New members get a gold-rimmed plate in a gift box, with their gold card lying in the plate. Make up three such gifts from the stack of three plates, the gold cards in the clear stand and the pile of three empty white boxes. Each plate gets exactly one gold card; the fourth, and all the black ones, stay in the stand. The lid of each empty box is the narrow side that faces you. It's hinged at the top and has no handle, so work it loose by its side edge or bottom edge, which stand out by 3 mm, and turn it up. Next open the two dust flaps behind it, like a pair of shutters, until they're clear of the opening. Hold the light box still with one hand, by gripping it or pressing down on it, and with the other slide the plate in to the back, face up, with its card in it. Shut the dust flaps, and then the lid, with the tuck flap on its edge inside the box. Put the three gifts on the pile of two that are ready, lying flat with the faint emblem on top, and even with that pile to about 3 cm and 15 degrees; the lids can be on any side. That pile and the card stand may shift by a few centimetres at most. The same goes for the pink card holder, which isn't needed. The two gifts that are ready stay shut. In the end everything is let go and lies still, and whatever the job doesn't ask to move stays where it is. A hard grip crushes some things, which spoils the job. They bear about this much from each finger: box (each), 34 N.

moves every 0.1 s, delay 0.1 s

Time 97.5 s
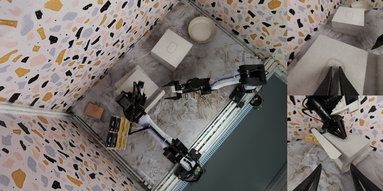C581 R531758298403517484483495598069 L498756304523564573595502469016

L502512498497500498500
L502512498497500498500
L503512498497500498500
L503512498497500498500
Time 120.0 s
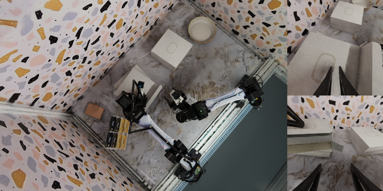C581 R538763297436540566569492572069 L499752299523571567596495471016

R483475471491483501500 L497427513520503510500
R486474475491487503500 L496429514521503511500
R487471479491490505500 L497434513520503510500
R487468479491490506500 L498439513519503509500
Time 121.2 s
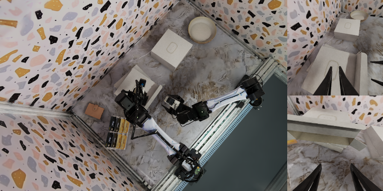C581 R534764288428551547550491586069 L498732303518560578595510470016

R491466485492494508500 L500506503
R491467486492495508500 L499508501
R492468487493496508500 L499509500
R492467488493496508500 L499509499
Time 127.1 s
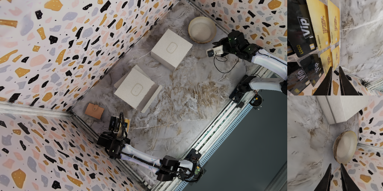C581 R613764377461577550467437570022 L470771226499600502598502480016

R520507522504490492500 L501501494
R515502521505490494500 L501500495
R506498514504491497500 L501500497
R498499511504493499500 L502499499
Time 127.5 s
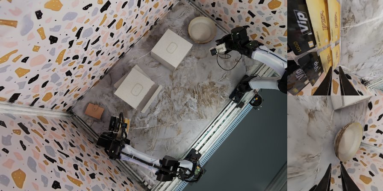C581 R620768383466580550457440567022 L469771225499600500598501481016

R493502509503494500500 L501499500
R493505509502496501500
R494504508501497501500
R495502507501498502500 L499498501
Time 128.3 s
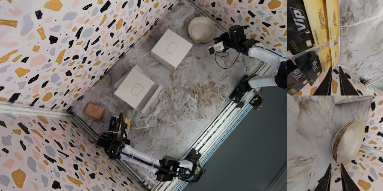C581 R618772388465579550454439564022 L470771225500600499598500481016

R498501503
R499499501
hold
hold
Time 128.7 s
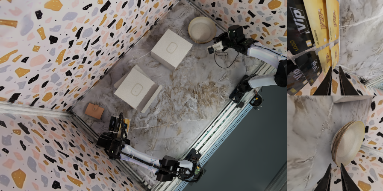C581 R617772388465578551454438563022 L470771225500600499598500481016

hold
hold
hold
hold
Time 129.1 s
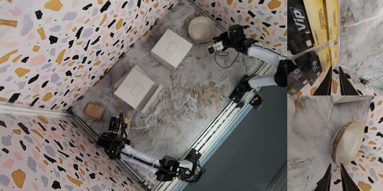C581 R617772388463578550454438563022 L470771225500600499598500481016

hold
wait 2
R500502501 L496508501
R498505502 L492515500500499500500
R498505502 L492515500
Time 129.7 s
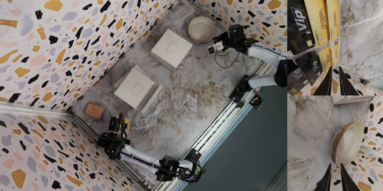C581 R617772388463578550454438563022 L469772225499600499598501481016

R497508503 L495513500
R496509504499500500500 L497506499
R497508503 L499507498
R498506502 L500511498
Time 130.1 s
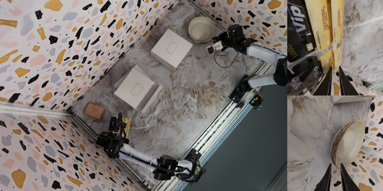C581 R616775389463579549454438564022 L468775225499600499598501481016

R498502501 L500511498
R497503502 L501512497
R497505503 L501512497
R496507504 L502515497
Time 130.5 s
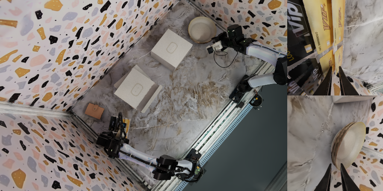C581 R616775390463579549454438563022 L467777225498600500598502481016

R497506503 L502513497
R496506504 L502509498
R495506505 L502507498
R495507505 L503507497
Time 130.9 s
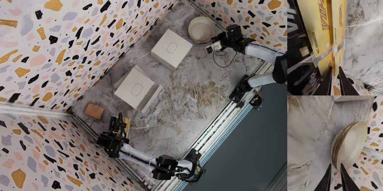C581 R616777390463579549454438564022 L467778225498600500598502481016

R496505503 L503507497
R497501502 L503506497
R497500502 L502505498
R498500501 L501503498
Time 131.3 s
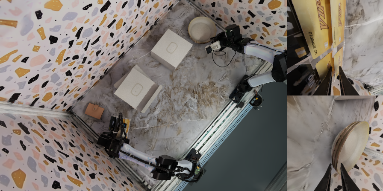C581 R615778391463579549454438564022 L468779225499600499598501481016

R498501501 L501503499
R498501501 L501502499
L501502499
L501502499
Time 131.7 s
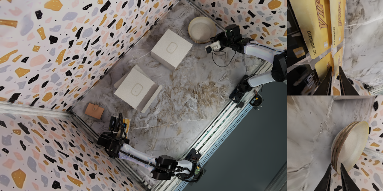C581 R615778391463579549454438564022 L468779225499600499598500481016

hold
hold
hold
hold
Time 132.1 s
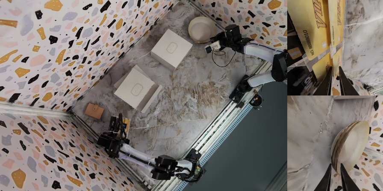C581 R615778391463579549454438564022 L468780225500600499598500482016

hold
R500499501500500500477 L503499500
R499498502500500500477 L507498499
R499498502500500500492 L510497499
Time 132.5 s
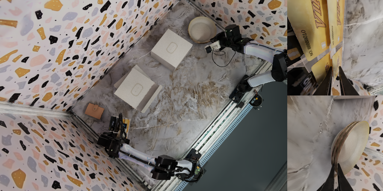C581 R615777392463578550456438564004 L469782224501600499598498482016

R499501498 L509491500
R499500498 L509490500
R499500498 L509490500
R499494498496498496497 L509490499
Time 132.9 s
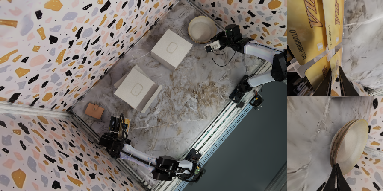C581 R615778392463578550456438565003 L469782224499600500598501482016

R499487498492498493497 L509490499
R499482498489498491497 L509490500
R499481497489498490497 L508490500
R500480496487499489497 L506491500
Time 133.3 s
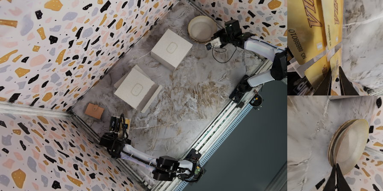C581 R615773393469585542452448570003 L470782224500600499598500482016

R500480495486499488497 L503492499
R501480494485499488497 L500494500
R503482492485499488497 L496496502
R507488487488499490497 L495499502
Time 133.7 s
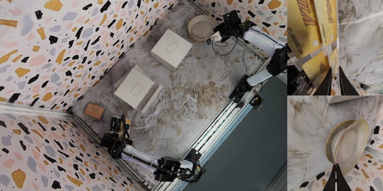C581 R613765395477593530446462576003 L473780223502600499598498482016

R510492483490499491497 L494499502
R515498477493499494497 L494499502
R517498477496500496497 L494499502
R517498478 L495500502
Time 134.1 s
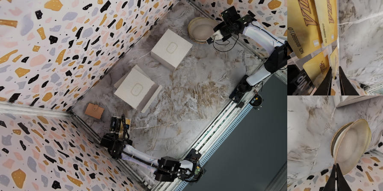C581 R615765391483596521444473578003 L472780223501600499598499482016

R519497476502500500497 L496500501
R520499475505500502497 L497500501
R519501475506500504497
R518504475508499506497
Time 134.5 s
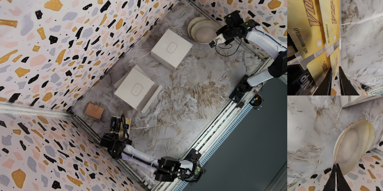C581 R620764385481595526445468577003 L471780223500600499598500482016

R517507477510499507497
R514510480511499508497
R512511483511499508497
R507509490507499506497
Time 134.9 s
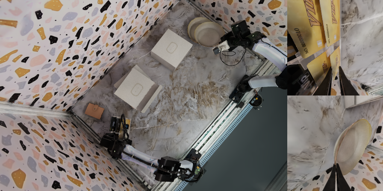C581 R624766379474589538448454572003 L471780223500600499598500482016

R506509493506499506497
R505509494506499505497
R506510493507499506497
R506509493507499505497
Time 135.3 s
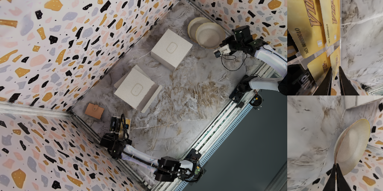C581 R625768377468585543451447569003 L471780224499600499598501482016

R506509493507499505497
R505509494507499505497
R505508495506499504497
R503505497504499502497
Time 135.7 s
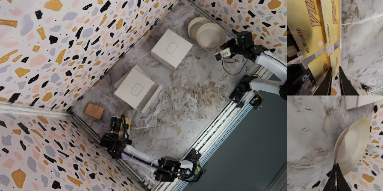C581 R626770375464580548454440565003 L471780224499600499598501482016

R502503498503499501497
R502503498
R502503498
R502503498
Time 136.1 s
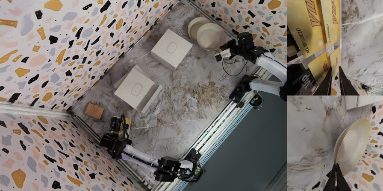C581 R627771375463579549454439564003 L471780224499600499598501482016

R502502499
R502501499
R502501499
hold
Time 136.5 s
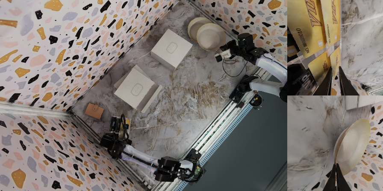C581 R627771375463578550454438563003 L471780224499600499598501482016

hold
hold
hold
R501501500499501500521 L501499500
R501501500499501500521 L502498500
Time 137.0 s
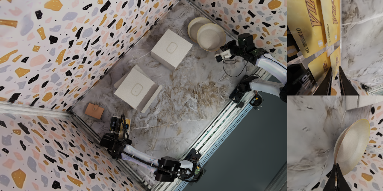C581 R627771375463578550453438563007 L471780224499600499598501482016

R500501500500501500516 L504497499
L505497499
R498503500 L507496498
R496505500501501499500 L508496498
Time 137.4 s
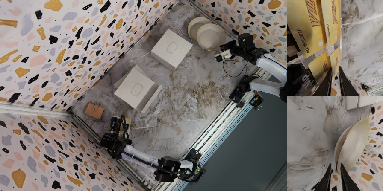C581 R627771375463578550453438563022 L471779224499600499598501482016

R496505500 L509496498
R494506501502501499500 L508496498
R494507502503501499500 L507497498
R494507502502501499500 L506498498
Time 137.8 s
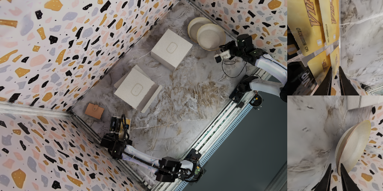C581 R626772374463578551453437561022 L472779223499600499598501482016

R496505502 L506499499
R497502503 L506499499
R497501502 L505498499
R498502501 L503498500
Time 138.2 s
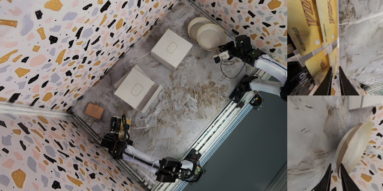C581 R626773375464577552452436561022 L473779223499600499598500482016

R498503501
R499502501
L501502500
hold
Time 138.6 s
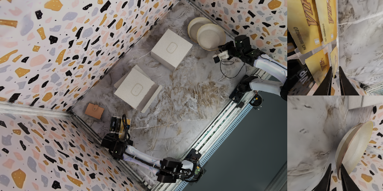C581 R625774375464577553453437561022 L473778223499600499598501483016

hold
hold
hold
L500501500500500500484
L500501500500500500484
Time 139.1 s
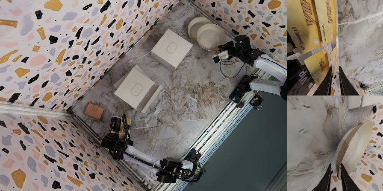C581 R625774375464577553453437561022 L473778223499600499598501483004

L500500500
L501501500
hold
hold
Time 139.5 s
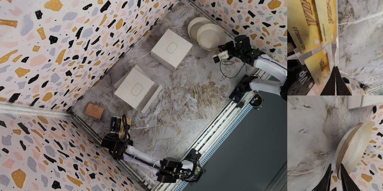C581 R625774375464577553453437561022 L473778223499600499599501483001

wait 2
L500494501
L500488501
L501481501
L501474502
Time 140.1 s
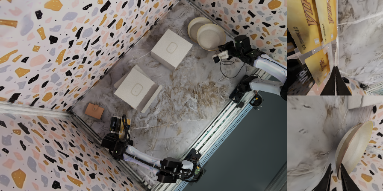C581 R625774375464577553453437561022 L473777223499600499599501483001

L501465502500500501500
L502458503501500502500
L503453503
L504450502501500503500
